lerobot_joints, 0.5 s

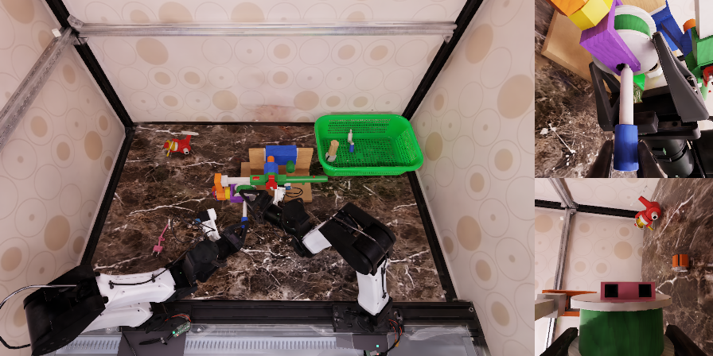R joints 49 114 38 74 -14 84, 328 54 126, 55 84 -3, 5 -8 -100, 70. L joints -57 70 12 42 -21 -71, 235 58 124, 79 -55 -26, -5 -48 87, 18. Camera -89 -15 912, 53 0 -85, 0 -100 0
{"right_j1.pos": 48.8, "right_j2.pos": 113.6, "right_j3.pos": 38.2, "right_j4.pos": 73.8, "right_j5.pos": -14.1, "right_j6.pos": 84.2, "right_grip.pos": 77, "left_j1.pos": -57.2, "left_j2.pos": 70.4, "left_j3.pos": 12.1, "left_j4.pos": 41.8, "left_j5.pos": -21.1, "left_j6.pos": -70.5, "left_grip.pos": 20}

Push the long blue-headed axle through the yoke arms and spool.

{"right_j1.pos": 48.7, "right_j2.pos": 113.6, "right_j3.pos": 38.3, "right_j4.pos": 73.7, "right_j5.pos": -13.7, "right_j6.pos": 84.1, "right_grip.pos": 32, "left_j1.pos": -55.0, "left_j2.pos": 72.3, "left_j3.pos": 12.5, "left_j4.pos": 43.4, "left_j5.pos": -19.0, "left_j6.pos": -69.5, "left_grip.pos": 14}
